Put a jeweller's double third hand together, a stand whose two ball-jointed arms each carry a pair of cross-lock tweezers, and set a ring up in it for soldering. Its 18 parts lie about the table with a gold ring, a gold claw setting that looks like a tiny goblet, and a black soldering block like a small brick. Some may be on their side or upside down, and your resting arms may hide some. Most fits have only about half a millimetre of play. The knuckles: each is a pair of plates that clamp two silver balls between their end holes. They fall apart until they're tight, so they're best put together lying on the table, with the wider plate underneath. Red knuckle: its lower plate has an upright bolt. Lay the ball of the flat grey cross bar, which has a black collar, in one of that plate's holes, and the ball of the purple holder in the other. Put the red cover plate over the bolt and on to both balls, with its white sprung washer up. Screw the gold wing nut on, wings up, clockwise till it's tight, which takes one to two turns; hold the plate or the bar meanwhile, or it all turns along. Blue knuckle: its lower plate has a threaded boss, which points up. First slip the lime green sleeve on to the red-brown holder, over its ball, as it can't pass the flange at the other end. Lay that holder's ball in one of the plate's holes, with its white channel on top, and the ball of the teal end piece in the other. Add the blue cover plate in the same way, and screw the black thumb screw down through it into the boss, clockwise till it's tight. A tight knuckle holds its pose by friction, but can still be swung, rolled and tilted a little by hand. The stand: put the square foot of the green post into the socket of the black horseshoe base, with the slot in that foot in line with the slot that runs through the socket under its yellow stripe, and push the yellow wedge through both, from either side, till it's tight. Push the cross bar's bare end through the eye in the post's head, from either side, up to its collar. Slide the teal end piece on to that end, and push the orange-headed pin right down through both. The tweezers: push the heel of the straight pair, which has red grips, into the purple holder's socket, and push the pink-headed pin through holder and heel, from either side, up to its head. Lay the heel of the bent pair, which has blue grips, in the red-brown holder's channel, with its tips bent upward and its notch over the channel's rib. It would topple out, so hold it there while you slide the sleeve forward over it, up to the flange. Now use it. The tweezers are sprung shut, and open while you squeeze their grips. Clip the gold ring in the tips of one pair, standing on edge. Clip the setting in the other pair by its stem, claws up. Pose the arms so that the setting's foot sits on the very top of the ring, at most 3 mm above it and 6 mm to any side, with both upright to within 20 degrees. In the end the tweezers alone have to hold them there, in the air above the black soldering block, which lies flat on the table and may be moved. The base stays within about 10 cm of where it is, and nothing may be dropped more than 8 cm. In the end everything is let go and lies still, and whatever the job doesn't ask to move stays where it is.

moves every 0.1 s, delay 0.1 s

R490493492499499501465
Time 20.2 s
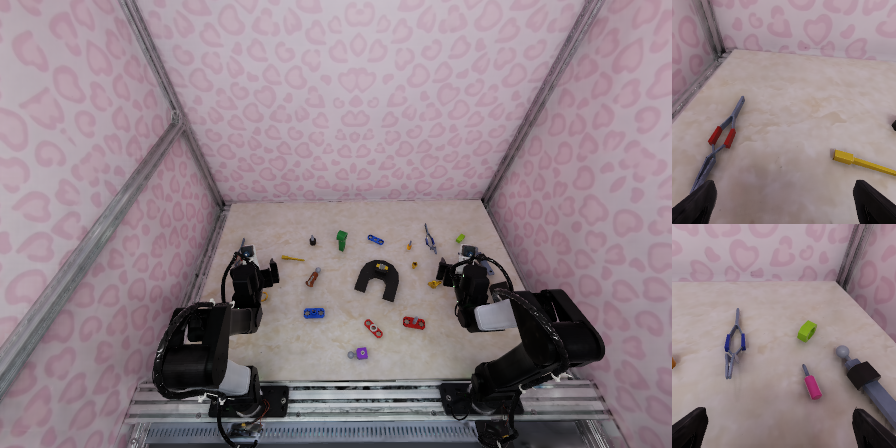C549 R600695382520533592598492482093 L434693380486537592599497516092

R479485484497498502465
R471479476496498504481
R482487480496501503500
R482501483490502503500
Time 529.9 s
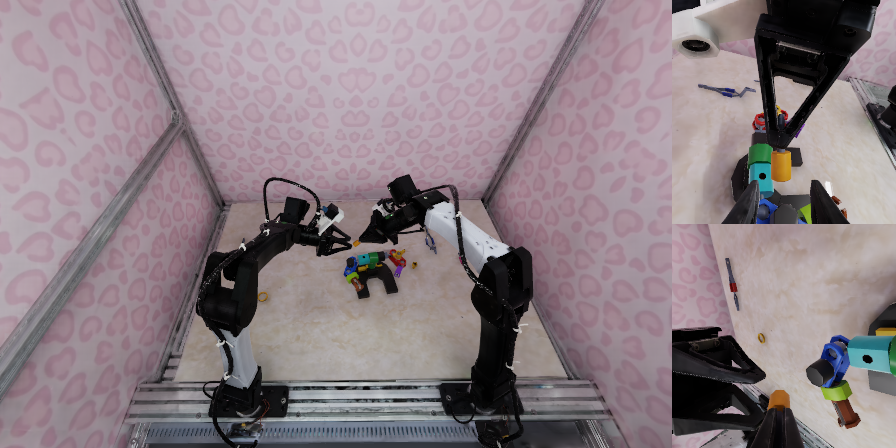C549 R518667382428569507568572489005 L510667380596529500507476403035

L512502503
L512502503
L510503503
L509503502
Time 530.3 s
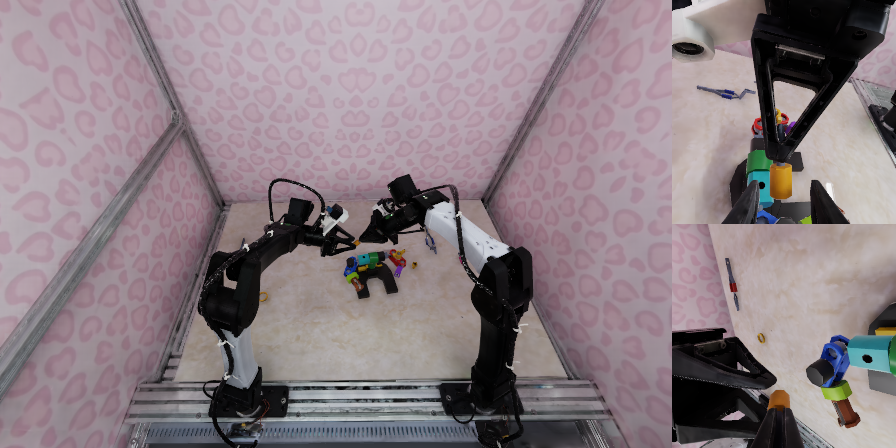C549 R518667382428569507568572489005 L513668380596529500507476403035

L507502502
L505501502
L504501502
L504501502
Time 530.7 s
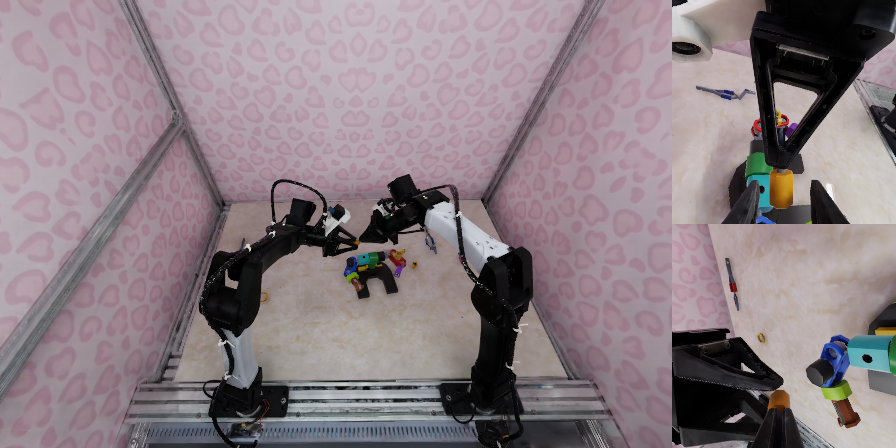C549 R518667382428569507568572489005 L514668380596529500507476403035

L504501502
L504501502
L503500501
L502500501
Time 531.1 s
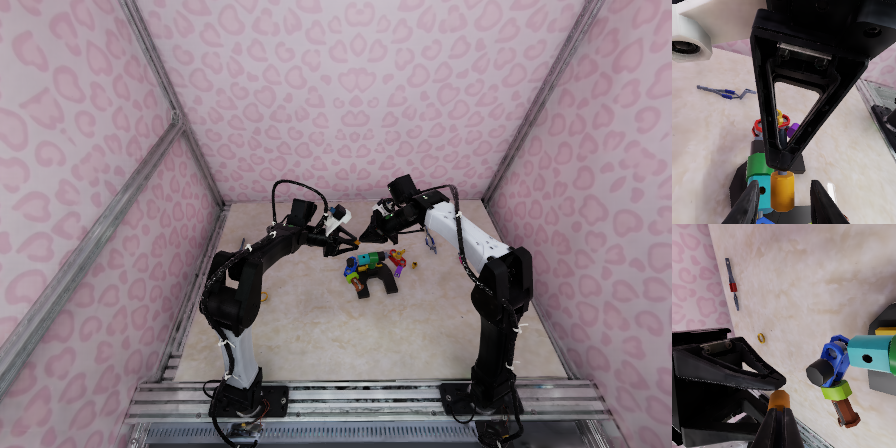C549 R518667382428569507568572489005 L515668380595530501508477403035

hold
L500499501501500500465
L500499500501500500465
L500499500501500500486
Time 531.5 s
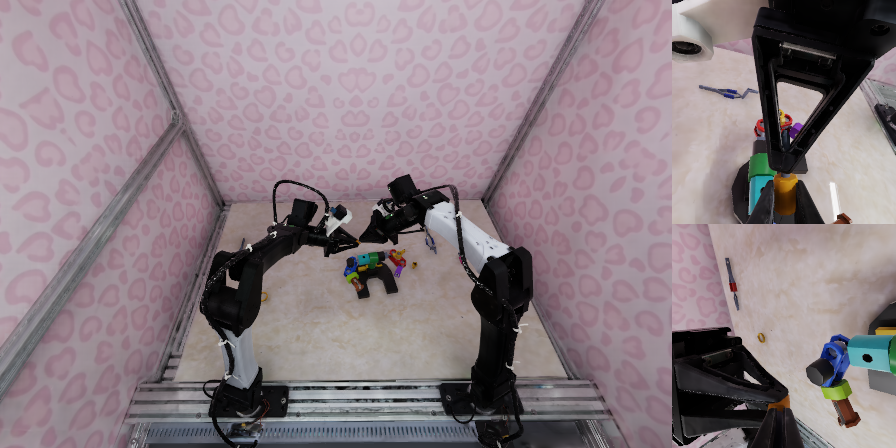C549 R518667382428569506568572489005 L515669381595530501509478403014

L500499499500501500487
L500499499500501500487
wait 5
R500500500500500500514
R500500500500500500510
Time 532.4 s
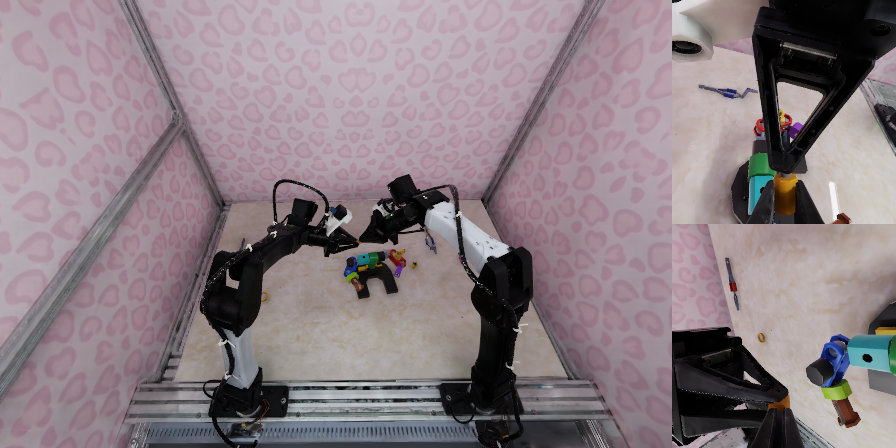C549 R518667382428569506568572489006 L515669380595531501508478403014

R500500500500500500507
L501498501
L501497501
L501497501
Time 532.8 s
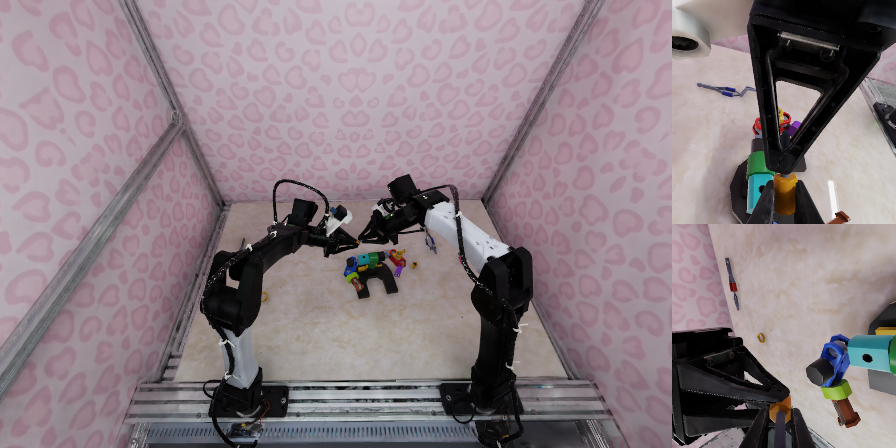C549 R518667382428569506568572489015 L515669380595531501508477403014

R510491499 L501498500
R519483499 L500498500
R526475497
R530471495
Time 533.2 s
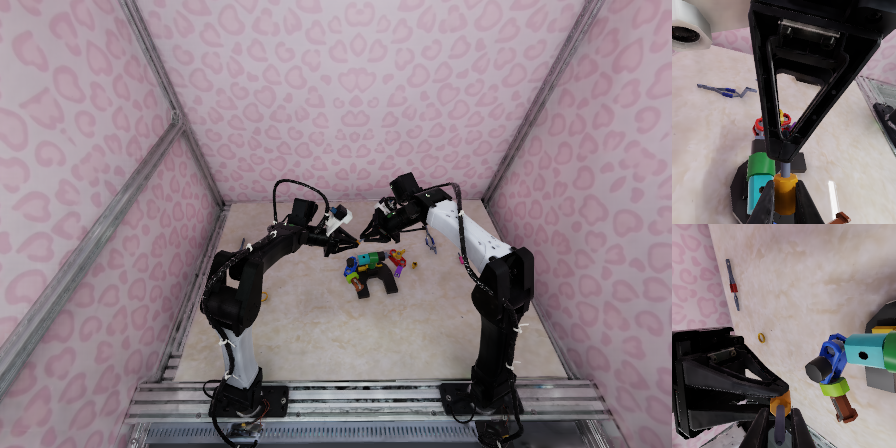C549 R521665383428569507569572488015 L515669380595531501508477403014

R520478490
R510485487499497501500
R503491486498497501500
R499490487499497502500
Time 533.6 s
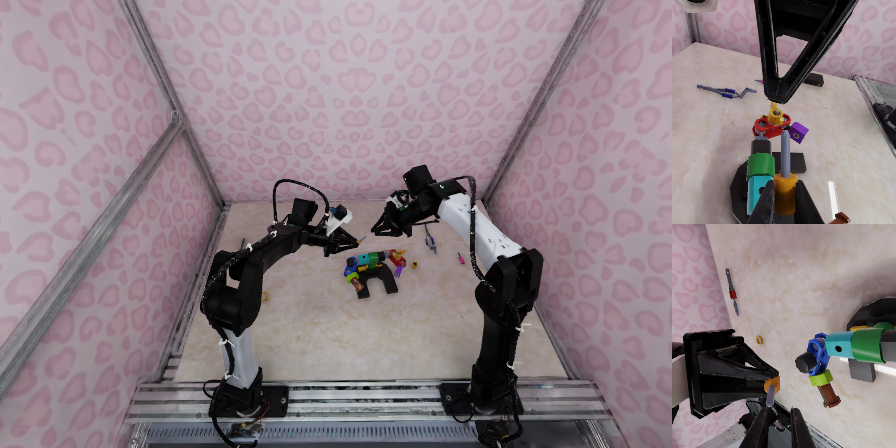C549 R528661384430571508570571487015 L515669380595531500508478403014

R499489489500498503500
R498488491501498503500
R498489492501498503500
R499493493
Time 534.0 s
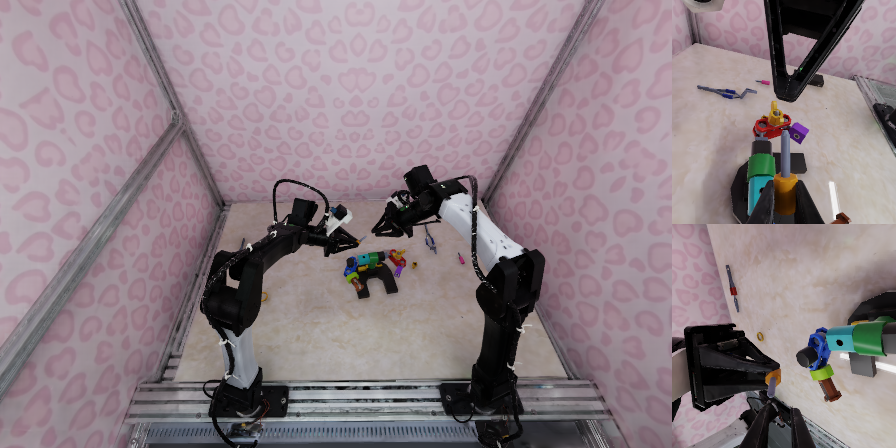C549 R528659383429570508569571487015 L515669380595530501508478403014

R499499496
R499503497
R499504499
R500504499
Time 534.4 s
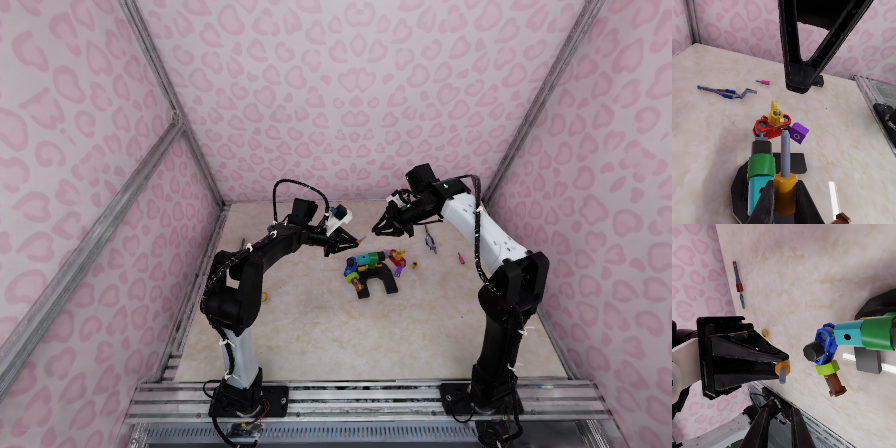C549 R527657382428569507568573488015 L515669380595530501508478403014

R500503500
R501502501
R500501501
hold
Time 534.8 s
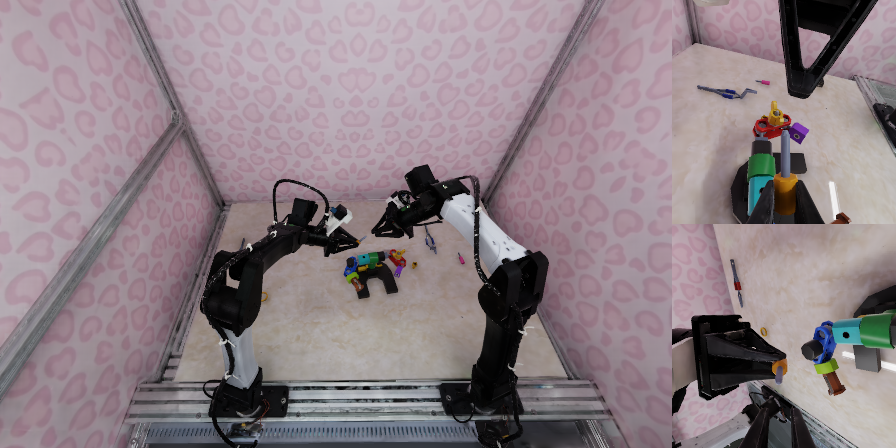C549 R527658381428569507568572488015 L515669380595530501508478403014

hold
R507497495506499494500 L500488500498499500490
R515494490511498489500 L500476500496498500490
R516497485516497484500 L501478500489495502490
R515501484519497482500 L501486498483493503490
R511509486520498480500 L501496496477491505490
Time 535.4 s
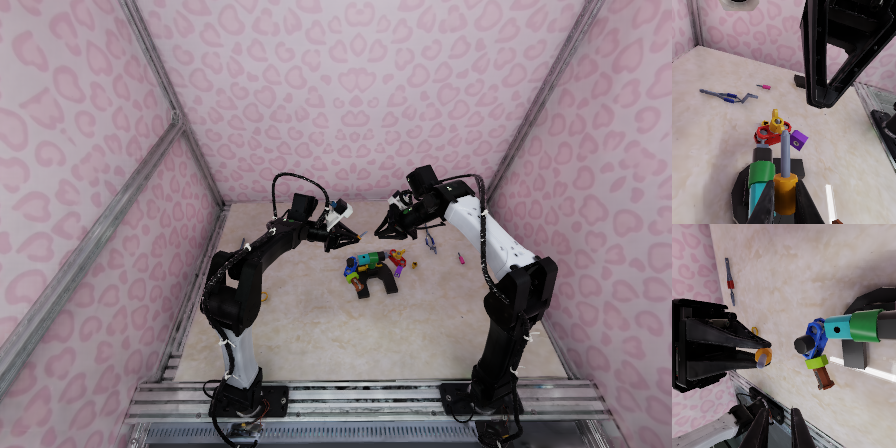C549 R529656377433574511574567496015 L516664382595530501509473404014

R509515492521498479500 L501501497474489506490
R508517498522499479500 L502500498474488506490
R507516502523500479500 L501501499474488506490
R507514503524500479500 L501502500474488506490
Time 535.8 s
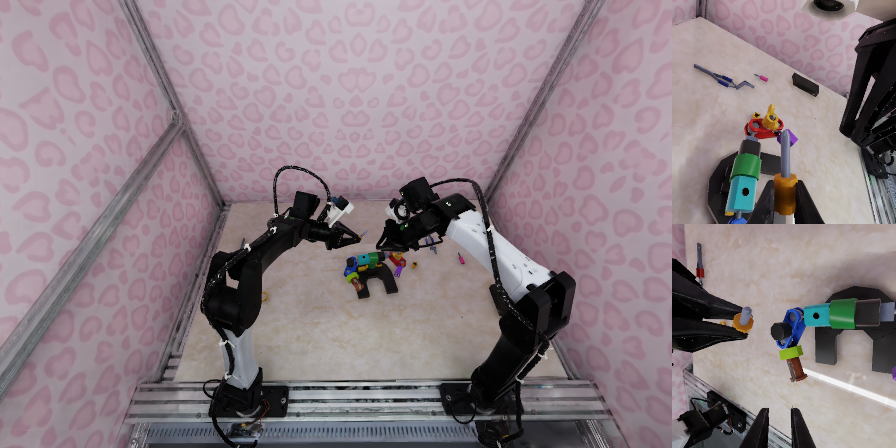C549 R530661369447583519585552511015 L516664381594534501518452414014

R506513504525500480500 L501503500474488506490
R506512504526501480500 L501505500473488507490
R506512505526501481500 L501508500472488507490
R504511507526502481500 L501510501471488507490
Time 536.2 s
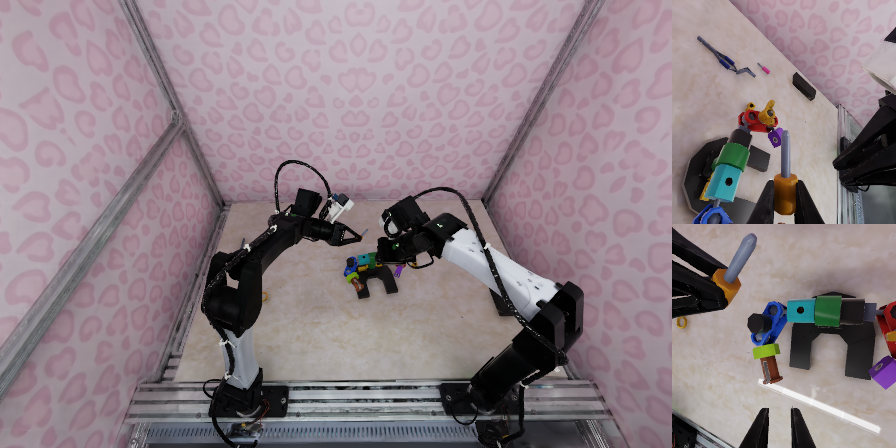C549 R529667364462587532592532524015 L517663381593538502528435430014

R504510509526502481500 L501514501471488508490
R503511509527502481500 L501518501470488508490
R504511509527502482500 L501518500470488508490
R504510509527502482500 L501517499470489508490
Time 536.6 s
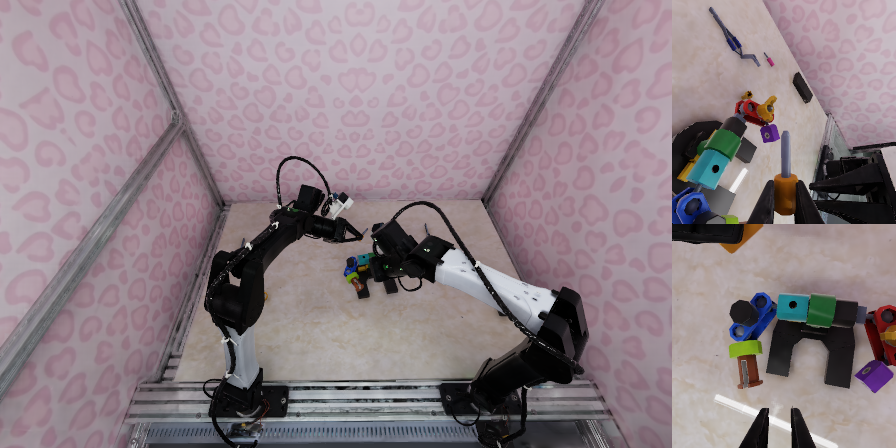C549 R528674360476585547594508534015 L518663382591542501537421451014

R503508511527503483500 L501516499470489508490
R501508513528503483500 L501515499470489508490
R501510513528502483500 L501516498470488508490
R500517520527502483500 L501516498470488508490
